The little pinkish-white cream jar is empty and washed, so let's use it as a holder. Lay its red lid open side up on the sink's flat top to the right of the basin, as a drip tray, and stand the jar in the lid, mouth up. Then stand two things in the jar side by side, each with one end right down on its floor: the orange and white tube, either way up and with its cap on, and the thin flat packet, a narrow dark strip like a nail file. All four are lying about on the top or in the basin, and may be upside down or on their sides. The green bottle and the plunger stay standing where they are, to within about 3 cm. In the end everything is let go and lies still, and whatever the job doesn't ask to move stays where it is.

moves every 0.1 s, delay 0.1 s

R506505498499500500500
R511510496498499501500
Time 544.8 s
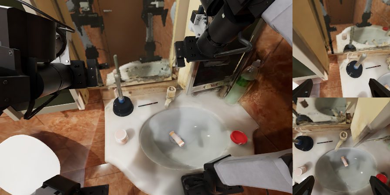C548 R534560338494586550599500510092 L449560331492553584600501509092

R525523490496501500500
R536528485496502500500
R546534480497504500500
R551538480497504499500
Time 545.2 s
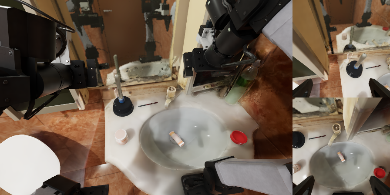C548 R546571334499590543600500502092 L449560331492553584600501509092

R554542481497505499500
R554542483497505498500
R554542485498505497500
R554542486499505497500
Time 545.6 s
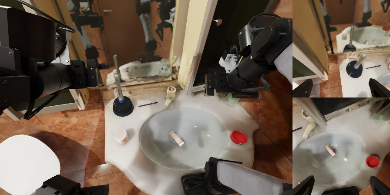C548 R566587326506594534599498486092 L449560331492553584600501509092

R556543486500505496500
R558543486501505495500
R557543485502506496500
R557544486502507496500
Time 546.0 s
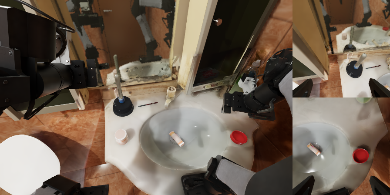C548 R586603317513595527595496470092 L449560331492553584600501509092

R548545488501507499500
R539544491501506500500
R521537495501503502500
R509531497501501504500
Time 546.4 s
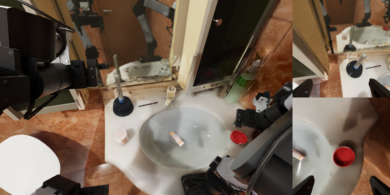C548 R599618311514596522591496458092 L449560331492553584600501509092

R502518501501499503500
R500509502502499502500
R499503503502498501500
R497503501
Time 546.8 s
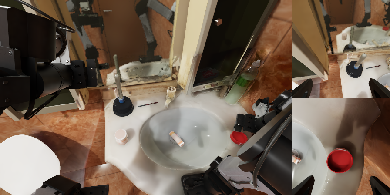C548 R600622312514596522590497457092 L449560331492553584600501509092

R496503500
R495503499
R496503499
R497502499
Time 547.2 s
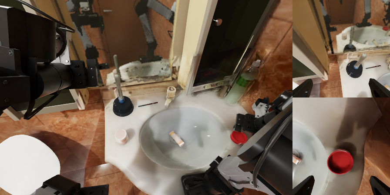C548 R600623312513596523591498458092 L449560331492553584600501509092

R498501500
hold
hold
hold
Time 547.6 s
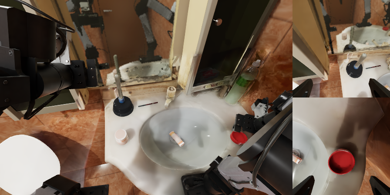C548 R599623312512596524591499459092 L449560331492553584600501509092

R504506504501500498495
R508512509502500496495
R508519509502500497495
R507522509501500497495
R506521508501500497495
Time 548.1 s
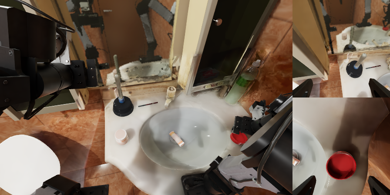C548 R600629312511597523591499459085 L449560331492553584600501509092

R505519508501500498500
R504515507
R504512507
R502509506501500498500
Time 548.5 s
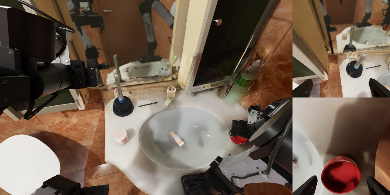C548 R600635312511597523591500459082 L449560331492553584600501509092

R501507505500500499500
R501504505500500499495
R500501504500501499495
R500500503500501499495
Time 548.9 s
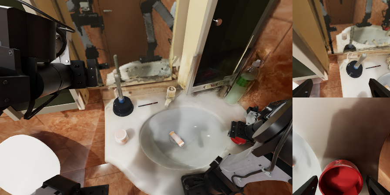C548 R600637313511597523591500459078 L449560331492553584600501509092

R500500503500501499495
R500500503500501499495
R500500503
hold
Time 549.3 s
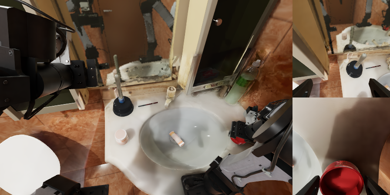C548 R600637314511597524592500460072 L449560331492553584600501509092

hold
hold
R501500499499500499495
R501500498499500499495
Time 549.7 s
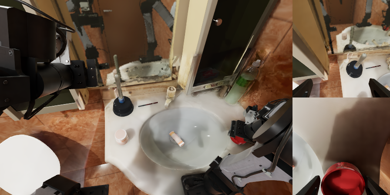C548 R600637314511596524591500459070 L449560331492553584600501509092

R501500498499500500495
R501500499499500500495
R501500499499500500495
R501500499499500500495
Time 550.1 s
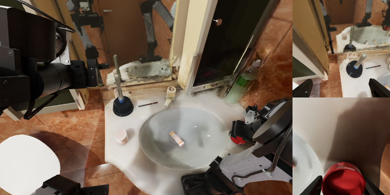C548 R600637314511596524591500459063 L449560331492553584600501509092

R501500499500500500495
R501500500500500500495
R501500500500500500495
R501500500500500500495
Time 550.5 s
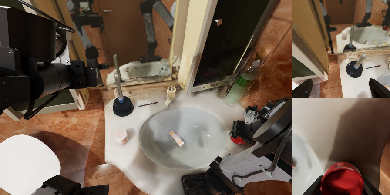C548 R600637314511597524591499459059 L449560331492553584600501509092

hold
R501500500500500500507
R500500500
R500499500
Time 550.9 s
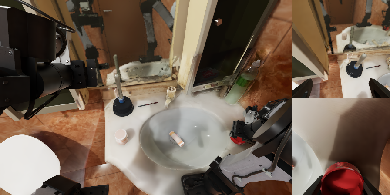C548 R600637314511597524591499459059 L449560331492553584600501509092

hold
R497493496498502502500
R493487492497504504500
R503478510499506501500
R515471529502508498500
R521473544504507495500
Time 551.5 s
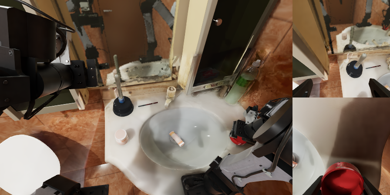C548 R600633316511597522590500456059 L449560331492553584600501509092

R518483546504507497500
R512496539502506498500
R513500537503505498500
R512504526503504497500
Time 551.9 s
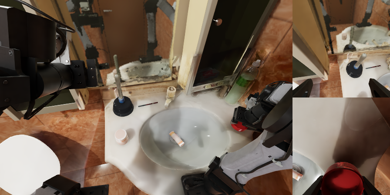C548 R604632328512597522589500454059 L449560331492553584600501509092

R510508516503503497500
R505508507502502498500
R502508503501502499500
R500506501
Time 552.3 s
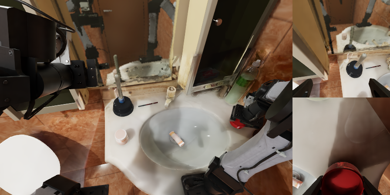C548 R606634332513597523588500452059 L449560331492553584600501509092

R499505500
R498503500
R498503500
R498503500
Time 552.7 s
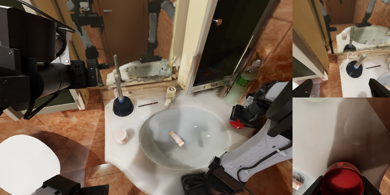C548 R606635332513597523587500452059 L449560331492553584600501509092

R498503500
R499501500
hold
hold
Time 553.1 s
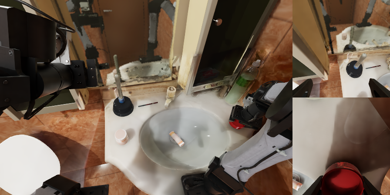C548 R606636332513597523587500451059 L449560331492553584600501509092

hold
R499500500500499500520
R499500500500499500520
R500500500500499500512
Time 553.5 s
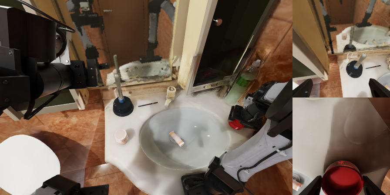C548 R605636332513596523587500451078 L449560331492553584600501509092

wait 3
R495493493498500502500 L505511495494503502500
R490487486495500505500 L509523490487507503500
R487471483495501505500 L516538484479512505500
R488454483497501503500 L521547479473515507500
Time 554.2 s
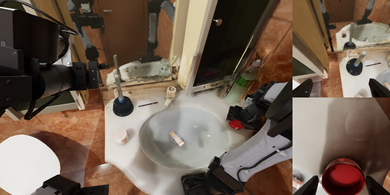C548 R603636329510598518587501451078 L451565330494560580600503505092

R490443489501501499500 L527553476469519508491
R488443490503501498500 L529556474466520508491
R487455491502500498500 L530556473465520508491
R488464493502500499500 L530554472465521508500
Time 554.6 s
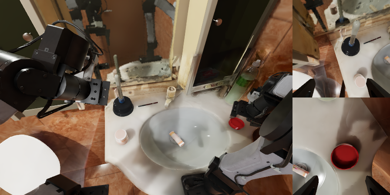C548 R600621327513597522587500451078 L459583325501582557598510485082

R493475496 L530552471465521508500
R497482498 L529550471465521508500
R499486499 L527549472466520508500
R500486500 L524548473467519508500
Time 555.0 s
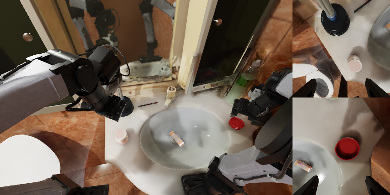C548 R598618325512597522588500452078 L469601319500597525592509462080

R501486501 L518541476470517508500
R501486502 L513535479473515507500
R501487502 L505526483478510506500
R501492501 L500519486482507505500
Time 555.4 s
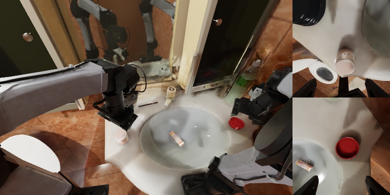C548 R599615326513597523587500451078 L474616316494600499585505448080

R499497500 L498509487487504504500
L497501488491503503500
L497497488493502502500
L496496488493501502500
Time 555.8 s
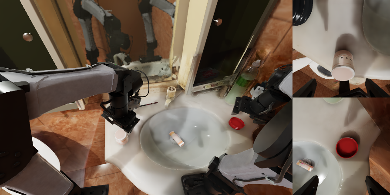C548 R598614325513597523587500451078 L475619316492600494584503446080

L496496488493501502500
L496496488493501502500
L496497489494501502500
L496499490495501502500
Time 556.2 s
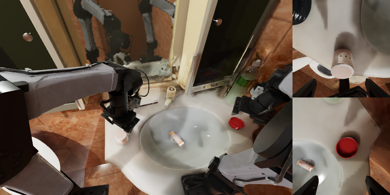C548 R598614325513597523587500451078 L475618314492599492584502445080

L497500493496500502500
L499501496
hold
hold
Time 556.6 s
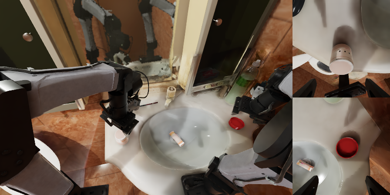C548 R598614325513597523587500451078 L474618312490599488583501445080

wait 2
L503509504502500498495
L506519507504500497495
L504528505503500497500
L501535501
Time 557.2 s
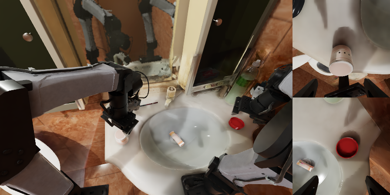C548 R598614325513597523587500451078 L474621313491599489583501445076

L500533499501500499500
L500528500
L501522501502500499500
L500518500501500500500
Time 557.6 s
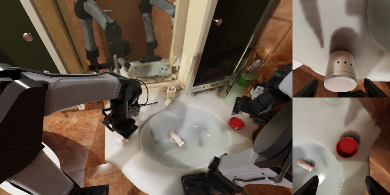C548 R598614325513597523587500451078 L473628311491599487583501445076

L500514500501500500495
L500511500501500500495
L500509500501500499495
L500508500502500499495
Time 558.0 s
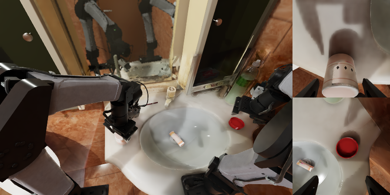C548 R598614325513597523587500451078 L473629311491599487583501445070

L500508500501500499495
L500508500
L500505500
L501504501
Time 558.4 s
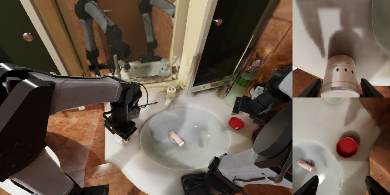C548 R598614325513597523587500451078 L473631311491599488583501445066

L500502501
L500501501501500500495
L500500500500500500495
L499500499500500501495
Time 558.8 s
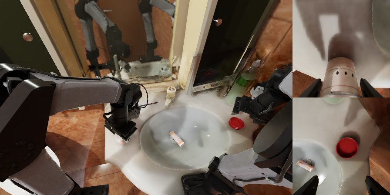C548 R598614326513596523587500451078 L473631311492599488583501445062

L499500499500500501495
L499500499500500501495
L499500499500500501495
L499499499500500501495
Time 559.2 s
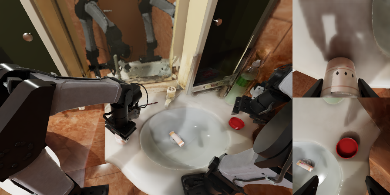C548 R599614326513596523587500451078 L473632311492599488583501445055

L499500499500500501495
L499500500500500501495
L499500500500500500495
hold
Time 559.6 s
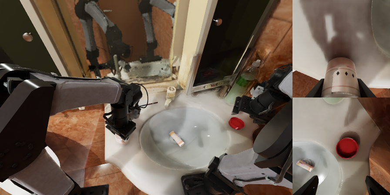C548 R599614326513596523587500451078 L474632311492599488583501444051

hold
L499500499500500500507
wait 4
R488500496499504508500 L504490499499502497500
R476500492499509517500 L509481499499504494500
R462496490499514527500 L521471505504504481500
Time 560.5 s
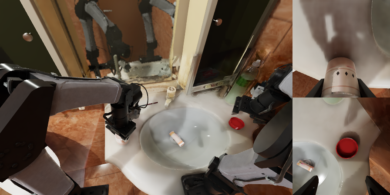C548 R598614326512597523586502449078 L474631311492599488583500444051

R450494488498518535500 L533461511510504468500
R443490487497521541500 L549456519515504457500
R439488486497522544500 L560458524518505452500
R438485486496524547500 L570465525517508452500
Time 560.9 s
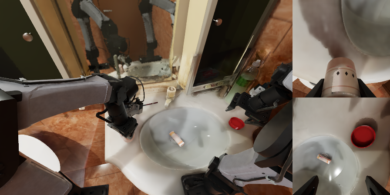C548 R586610325487596525573526437078 L483623312521598496578481441051

R438483486495524548500 L577467525517511452500
R440480488494524549500 L579465526518512452500
R441479490493524549500 L579460527519512451500
R444482491493523548500 L578457524519513452500
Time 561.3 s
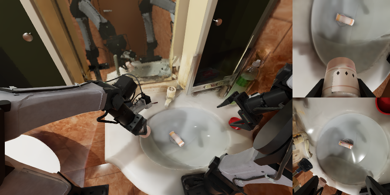C548 R573605324458586529545548424078 L500621316555584502563460433051

R446485491492522546500 L576456523517513453500
R451492490491519543500 L572458521515514456500
R458495491491517539500 L569459519514514458500
R467498492491514533500 L564458516515515459500
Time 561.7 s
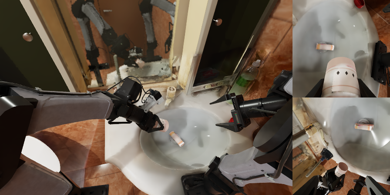C548 R562604323438570535516555418078 L518618319580560502541448425051

R472501491490511528500 L561455514515515460500
R479499492492508522500 L556457512515515463500
R483497492493506517500 L552459510514515465500
R486495493494505514500 L546461508513514469500
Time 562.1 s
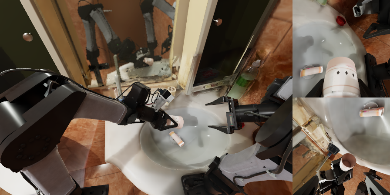C548 R558605323431563536504553415078 L532618321593538495519443420051

R487496492494505513500 L542460509513513472500
R487496492494504512500 L536460510514510476500
R487496492494504512500 L530463510513509479500
R488496492495503511500 L521466508512507484500
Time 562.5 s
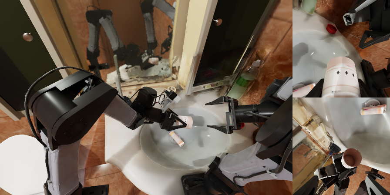C548 R557605322429560536501552415078 L541618322596524490505443418051

R491497494496503508500 L515469507510506487500
R495497496497502505500 L512469506510505488500
R497498498 L511470505510504489500
L511472506509504490500
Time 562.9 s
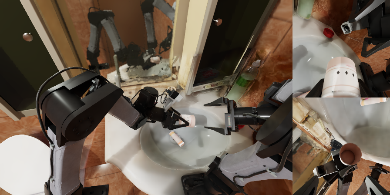C548 R555604321425556536495549413078 L542616323597521488502444417051

L510474505509504490500
L509477505508503491500
L505484502506502494500
L503491500504501496500
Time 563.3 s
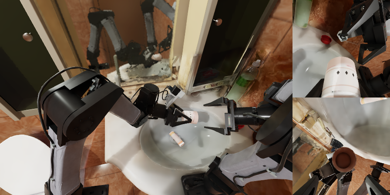C548 R555604321425556536494548413078 L544611324598515487496449414051

L502496501
L501498501
hold
hold
